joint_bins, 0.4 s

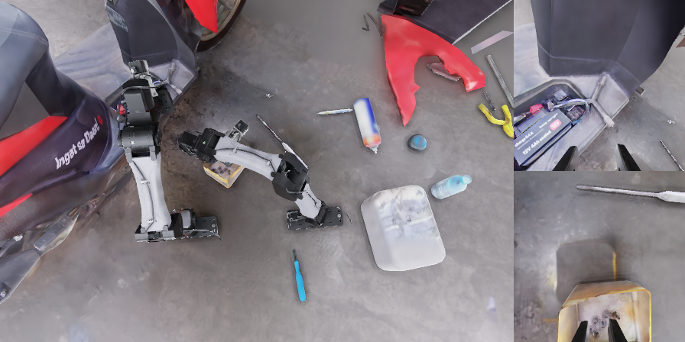R joints 62 113 105 -85 30 108, 244 54 162, 40 -28 -87, -70 -71 -10, 17. L joints 0 77 111 -68 0 -8, 336 236 426, 82 1 -57, 9 -99 12, 32. Camera -164 -5 1298, 27 -2 -96, -8 -100 0

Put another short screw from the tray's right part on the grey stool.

138 133 128 126 128 133 45 128 128 128 128 128 128 89
